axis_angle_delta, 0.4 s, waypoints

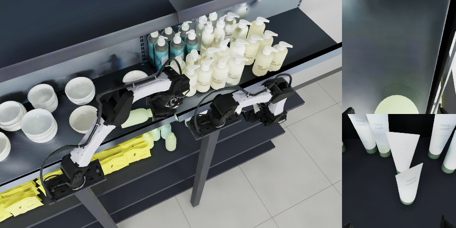R 147 -665 -336, 85 5 -52, 3 -100 -5, 79. L 150 -73 36, 22 34 -92, -98 10 -19, 75. Camera -516 156 1116, 48 -23 -84, -43 -90 0

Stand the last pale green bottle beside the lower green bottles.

right position: -1.6 -1.4 1.8; rotation: -0.98 -0.18 -0.02 3.0; gripper: 8.0
left position: -0.2 0.1 -1.1; rotation: 0.93 0.19 0.31 1.6; gripper: 7.4
